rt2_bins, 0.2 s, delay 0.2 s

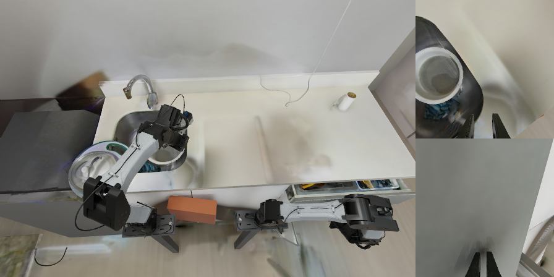R 67 -590 75, 82 1 -57, -57 -2 -82, 8. L 290 80 366, 39 -29 -87, -58 -81 0, 20. Camera -196 -1 1122, 55 -3 -84, -5 -100 0

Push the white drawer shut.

0 143 128 127 129 127 128 231 128 128 128 128 128 128 198
